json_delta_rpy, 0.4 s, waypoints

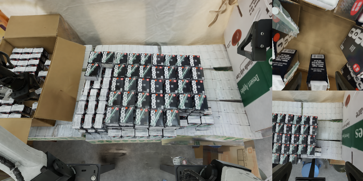R 270 -270 389, 48 0 -88, 2 -100 2, 94. L 314 440 56, 5 -13 -99, 94 34 0, 59. Camera 53 1 631, 43 1 -90, 1 -100 -1

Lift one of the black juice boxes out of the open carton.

{"left": {"position": {"x": -1.2, "y": -1.1, "z": -2.3}, "rotation": {"roll": 0.0, "pitch": 0.6, "yaw": -0.5}, "grip": 0.61}}
